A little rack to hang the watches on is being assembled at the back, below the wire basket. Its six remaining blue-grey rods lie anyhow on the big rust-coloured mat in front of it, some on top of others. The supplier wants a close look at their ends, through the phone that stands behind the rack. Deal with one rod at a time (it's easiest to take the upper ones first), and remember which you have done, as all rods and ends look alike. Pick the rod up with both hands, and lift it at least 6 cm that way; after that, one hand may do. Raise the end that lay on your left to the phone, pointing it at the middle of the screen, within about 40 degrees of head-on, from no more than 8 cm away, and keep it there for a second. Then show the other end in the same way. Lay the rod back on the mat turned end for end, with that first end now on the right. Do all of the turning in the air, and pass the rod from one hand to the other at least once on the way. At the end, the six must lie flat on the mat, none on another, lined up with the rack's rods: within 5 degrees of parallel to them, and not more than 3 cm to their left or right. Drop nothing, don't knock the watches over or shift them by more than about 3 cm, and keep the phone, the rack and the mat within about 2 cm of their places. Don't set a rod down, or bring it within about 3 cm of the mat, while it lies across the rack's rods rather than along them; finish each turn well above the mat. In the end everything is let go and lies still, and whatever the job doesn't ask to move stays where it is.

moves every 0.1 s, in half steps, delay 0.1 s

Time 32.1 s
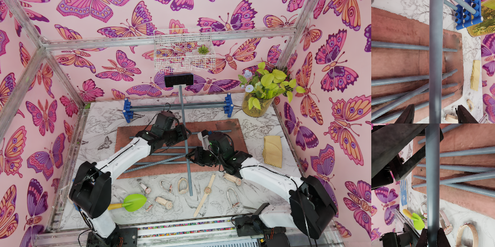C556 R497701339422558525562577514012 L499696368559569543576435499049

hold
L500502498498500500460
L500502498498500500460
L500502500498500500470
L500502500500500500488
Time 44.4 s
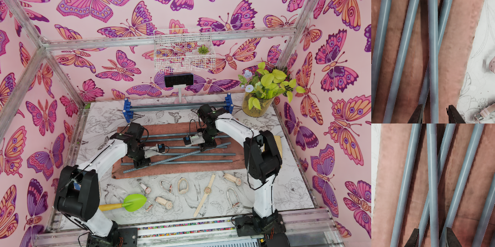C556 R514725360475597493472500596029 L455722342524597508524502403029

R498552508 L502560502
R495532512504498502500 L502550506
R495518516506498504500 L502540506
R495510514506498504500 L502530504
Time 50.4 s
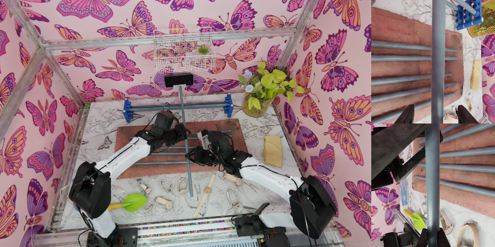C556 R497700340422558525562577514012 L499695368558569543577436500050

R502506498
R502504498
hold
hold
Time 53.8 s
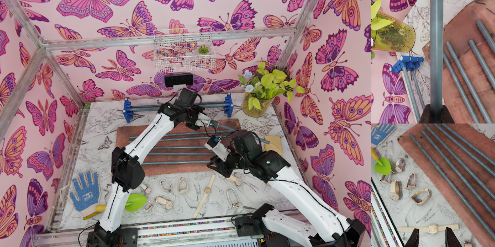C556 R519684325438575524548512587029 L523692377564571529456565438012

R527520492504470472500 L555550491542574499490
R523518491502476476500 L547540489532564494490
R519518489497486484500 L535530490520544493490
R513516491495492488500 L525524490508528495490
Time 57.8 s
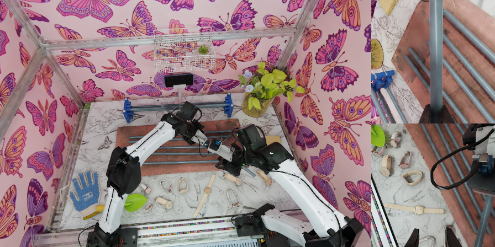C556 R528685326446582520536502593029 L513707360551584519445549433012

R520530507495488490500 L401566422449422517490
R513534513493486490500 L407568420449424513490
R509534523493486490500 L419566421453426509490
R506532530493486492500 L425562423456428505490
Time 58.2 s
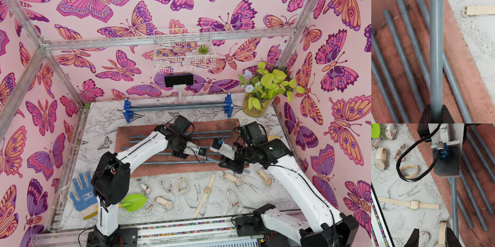C556 R530688328448584517534502594029 L500717347537592511467524409012

R502528538494486494500 L440558436464436504490
R497530542496486494500 L451556447468444502490
R493530544496486494500 L476550472482462499490
R489530549498488494500 L491548491492476496490
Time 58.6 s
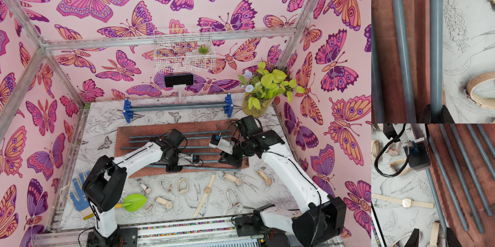C556 R531694335452587511530505595029 L491729334529596500497501400012

R489530553498488496500 L500530506500488494490
R489532555498488496500 L503522508502494494490
R490534556498488496500 L500516506
R489536555498488496500 L496516502
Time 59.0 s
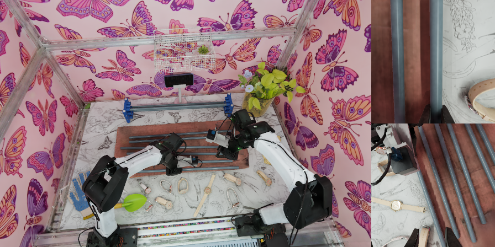C556 R529698344453588507526506596029 L492731335531595503502503400012

R487538553496488496500 L494518498
R485538553496488496500 L492518496
R485540551496488494500 L490518493494500502514
R485542549496488494500 L490516493494500502514
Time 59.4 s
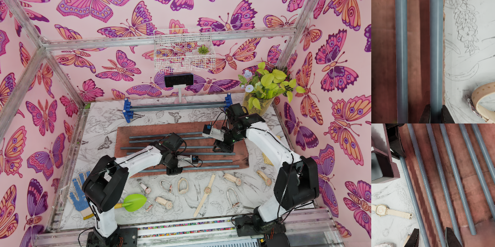C556 R527703353455589504522507597029 L492732335532595503502503400013

R485544547496488494500 L494502496496500502512
R485546545497488492500 L494490496
R483548541499488492500 L496452496
R484550539499488490500 L496418496
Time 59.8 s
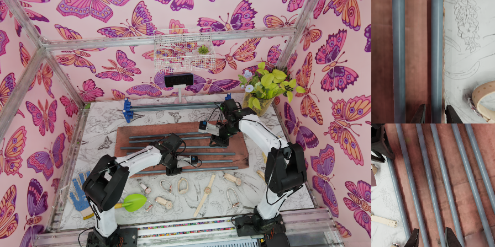C556 R524708361455589502519507598029 L491732334531595502502501400025

R480552533499486488500 L469408518500502500505
R476554531499484486500 L437410538504504498505
R469556520501482484500 L392438559502506502500
R467556514501482482500 L369464570500510506500
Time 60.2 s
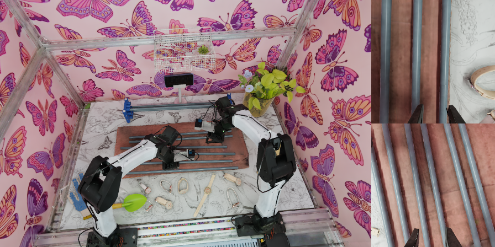C556 R521713368458591501515506599029 L486723339531595502505500400029

R464556506503480480500 L365484576499516508500
R462556506505480478500 L367502578499520508500
R462554500505482478500 L377520570496520508500
R462552498505482478500 L386522565496520508500
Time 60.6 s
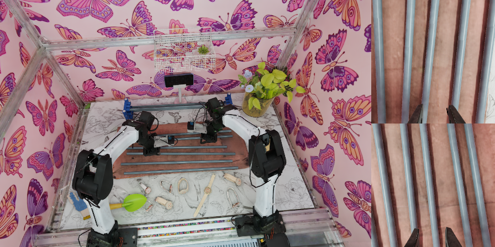C556 R513720370464593500506502600029 L460722357528596503507502400029

R470546494505486478500 L415514553498520506500
R476540495503488480500 L437508540500520506500
R490534495501492484500 L467500514498518504500
R498528498499496488500 L488496497498514504500
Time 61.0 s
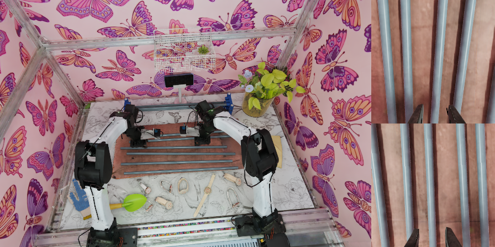C556 R508723369469595502500498600029 L447725367526596503503503400029

R506526494497498490500 L499494488496510504500
R506526494497498490500 L501494490496508502500
R506524494497496490500 L501494490496508502500
R504524492497496492500 L501494492498506502500
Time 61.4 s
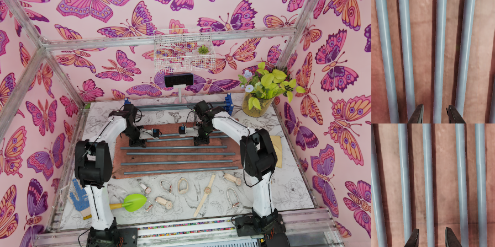C556 R508723370470595503500497600029 L446725367526596502500502400029

R504522492497496492500 L500496494
R503516490496496494500 L500498496
R502508492
R502504494
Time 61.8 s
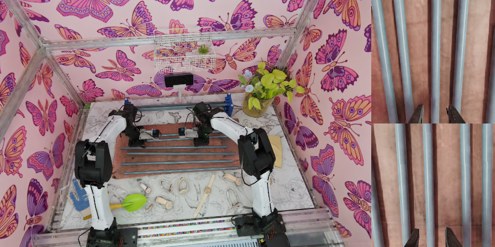C556 R508726369473596501499498600029 L446724366526597501498501400029

R502500496
hold
hold
hold
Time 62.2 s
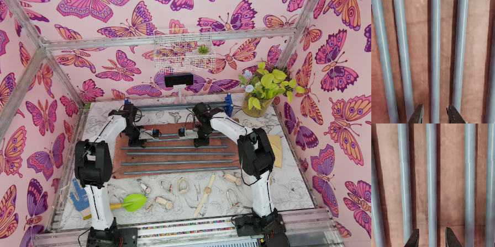C556 R508726369474597500498499600029 L446724366526597501498501400029

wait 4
R498522500 L500524500
R498544500 L500546502
R498556500 L500558500
R500560496 L500560498
R500546498 L500546498
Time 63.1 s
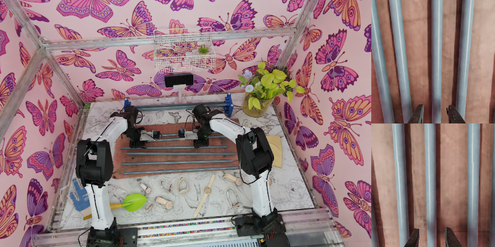C556 R508732369474597500498500600029 L446731366525597500498500400029

R498532500 L500530502
R498520500 L500520502
R500518498 L500516498
R502516494 L500514494
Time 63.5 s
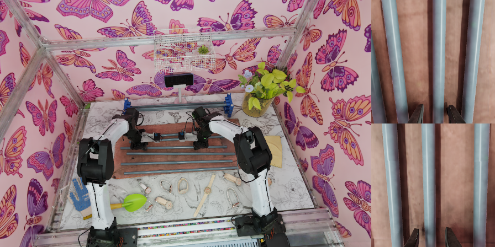C556 R508734370474596501498498600029 L447733367526597502498502400029

R502516492 L499514492
R502516492 L499512492
R502514492 L499512490
R502512494498500500471 L501510492496500502471
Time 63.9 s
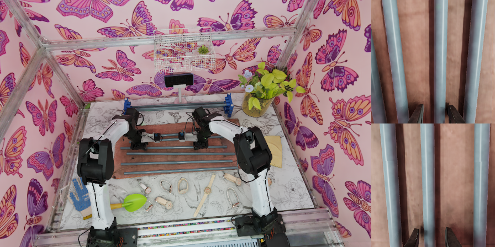C556 R508735369474596501498498600029 L447734367526597502498502400029

R500506496500500500471 L500506496498500500471
R500502500500500500488 L500504498500500500489
R500502500500500500489 L500504498498500500489
R500502500500500500489 L500504498498500500489
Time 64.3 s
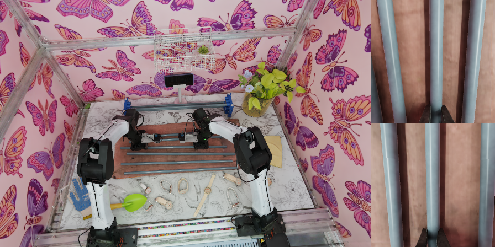C556 R508736369474597500498499600012 L447734366526597501498502400012

R500502500500500500489 L500504496
R500496500 L500498498
R500490500 L500492498
R500454498 L500456496
R500418498 L500420496
R504384492 L503386490
R511358489 L509362487
R517356479 L514360475
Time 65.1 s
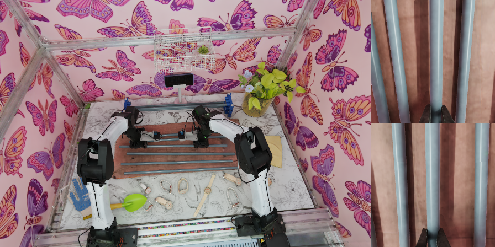C556 R508730368474597498498502600012 L446728366525597498497499400012

R520360471504498500490 L518366467502498500490
R524382463500498502490 L520386461498498500490
R524402461498498502490 L521404457
R525426457496498502490 L523418453494498500539
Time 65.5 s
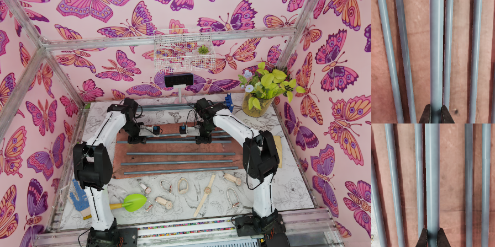C556 R511714364474597497499502600012 L449712362525597497497498400012

R525442457496498500490 L523420453494496498539
R519456457492514503490 L530412462497480490528
R513468455488530507490 L534406468497464484500
R501472456481552515490 L548404475498442474500
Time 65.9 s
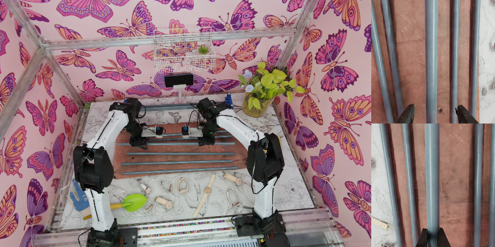C556 R514713358476597493502507600012 L453706357526596493502492400049

R486468461480566525490 L560410478494430468500
R470458468480576535490 L571424484490418461500
R460450473481584543490 L578432497489410459500
R451442479481586549490 L582436509489404455500
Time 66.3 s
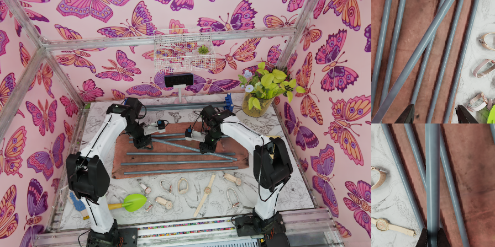C556 R514714351469594490529519594012 L461700353536593496530485406049

R445438481481588553490 L585434519489402453500
R439434484478588557490 L584432529491400451500
R437430486478586559490 L586430537491400451500
R438426492478584561490 L586432541491400449500
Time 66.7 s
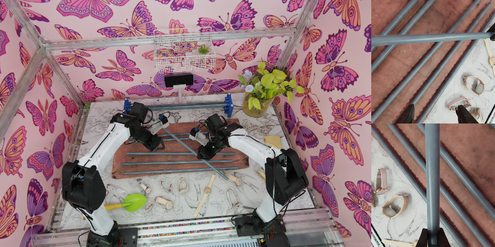C556 R510713344450587496560538570012 L473698353548587507565469431049

R440422498480582561490 L583434545491402449500
R440420502482576559490 L577438551493404451500
R441418506484572559490 L573438557495406454500
R447416513489564555490 L566444560499416456500
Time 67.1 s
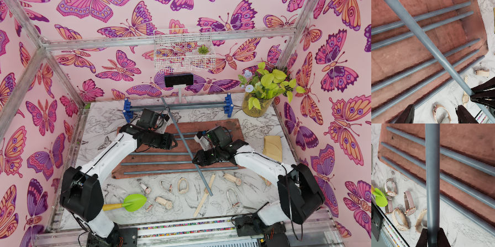C556 R503711337433573508571562533012 L487697357556580522582450473049

R455418519493558550490 L562446560503424458500
R466424528502542538490 L550458563508444466500
R478432533508528529490 L540472563511464477500
R486438533513518521490 L530484558513478485500
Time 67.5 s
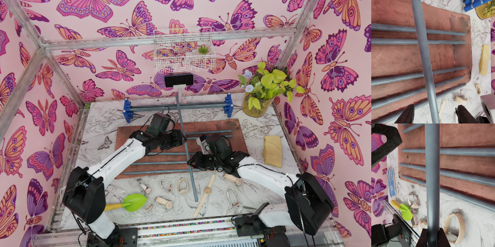C556 R498707336426565517567573513012 L496696362558574535579439498049

R490444527515512517490 L523488552513486489500
R493448524515508513490 L519470541515490489500
R493450522515506513490 L516452535519492489500
R493456520513504511490 L512446531519494489500
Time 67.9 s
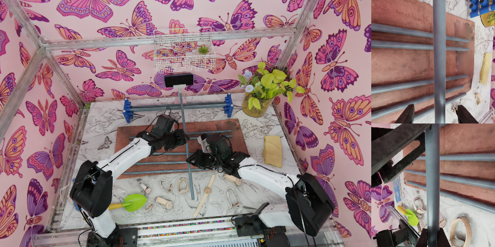C556 R498704337424562522565576511012 L497702365556575536579439503049

R495468514510502507490 L510446529519496491500
R497482510506500502490 L508448527517496491500
R498488508 L508448527517496491500
R498488506 L509452523515496491500
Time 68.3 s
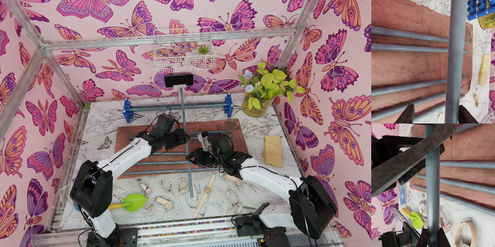C556 R497702339423559524563577513012 L498700366557573538578438502050

R498492506 L505462516512498493500
L501474508508498497500
L500480502
R502504498 L498484500
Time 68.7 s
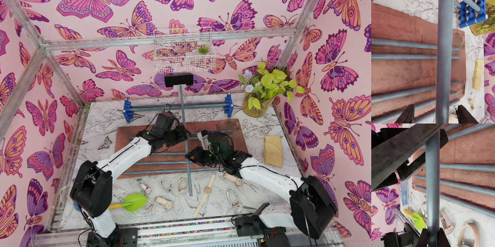C556 R497700339422558525562577514012 L499697368558570542577436500050

R502504498 L500486498
R502504498 L500492498
R500504498
R500504498
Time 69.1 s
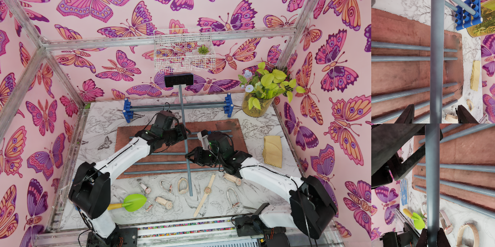C556 R497700339422558525562577515012 L499695368558569543577436499050

R500504498 L500504498
R500504498 L500504498
L500504498
L500504498
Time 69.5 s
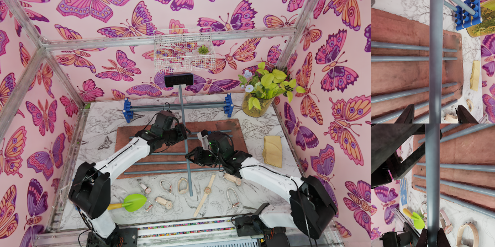C556 R497700339423558525562577515012 L499695368558569543577436499050

L500504498
L500504498
hold
L498504500
L498504500498500500460
L498504500498500500460
L498504500498500500470
L500502500498502500488
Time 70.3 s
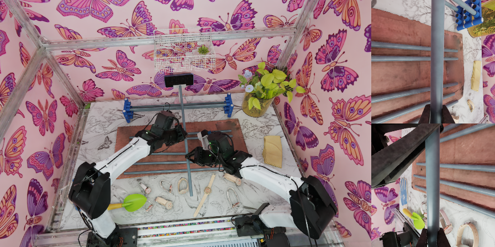C556 R497700339423558525562577515012 L498695368558569544577436499012

L500502500498502500489
L500502500498502500489
R506498498500502500519
R512494497500502500519
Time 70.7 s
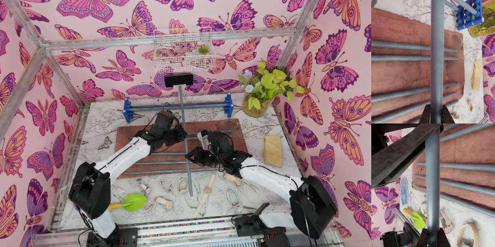C556 R497700339422558524562577514014 L498695368557570543577436500012

R525484492504508502516 L506498502504508502490
R535476486508514506500 L508496506510514507490
R545472479516510503500 L511494509519536519490
R552480475518506497500 L515496511526556530490
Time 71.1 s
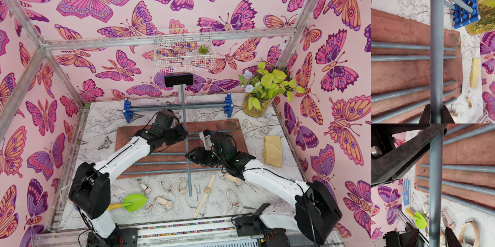C556 R500696337421554529560578517029 L500692368560569542578437493012

R550486475523496487500 L519498511536574540490
R552498469525488478500 L515502509541586549490
R550506463528480470500 L518506507551594553490
R551510459528474466500 L522508507557600556490
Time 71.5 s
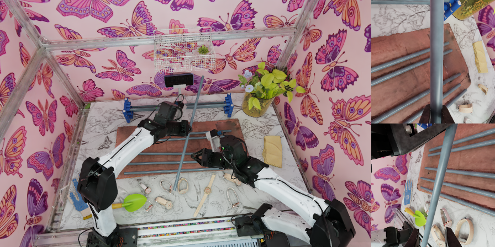C556 R506690334422552534562572531029 L506687371561572534577457452012

R549510459530468462500 L526514506565602554490
R545502461530464462500 L532520506569604552490
R538494462532460462500 L536524506573604551490
R537492460532456462500 L546524509575606549490
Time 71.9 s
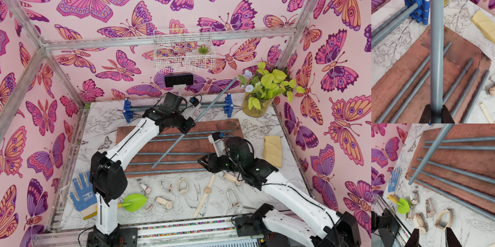C556 R512689330427560532567554551029 L510686373559575531550496414012

R535496460531454460500 L554524507577606545490
R534500462529452460500 L558526508579604543490
R534502466525452459500 L556530506580602539490
R536506470522452461500 L558534506580602535490
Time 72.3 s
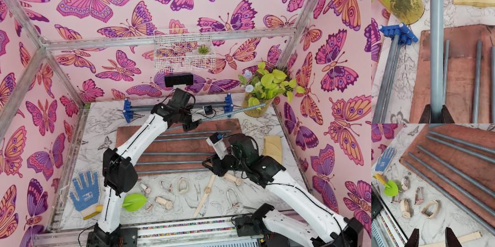C556 R516685327432567528561532572029 L517688375559574531501538408012

R534512474518454461500 L558540504574600527490
R534514476516454463500 L560546502571598518490
R529514478512458465500 L558550496563594512490
R529512482510460469500 L559548492558590506490
